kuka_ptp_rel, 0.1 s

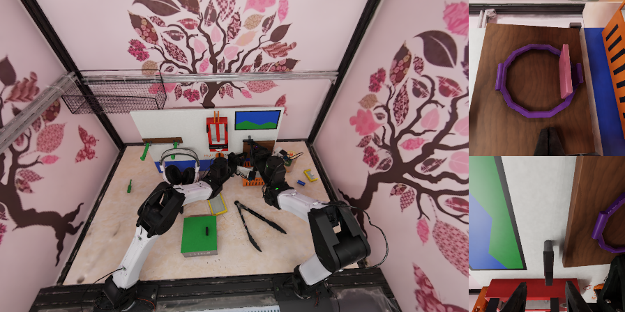R joints 16 92 47 45 2 91, 470 -170 250, 97 26 0, 0 1 -100, 37. L joints -40 140 96 43 3 89, 513 -143 151, 73 -69 -2, -1 2 -100, 0. Camera -73 -51 817, 66 -4 -75, -5 -100 1

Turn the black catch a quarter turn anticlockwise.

R: PTP_REL {A1 -0.04, A2 1.51, A3 1.72, A4 -0.20, A5 -0.04, A6 0.00}
R: GRIP(36.5)
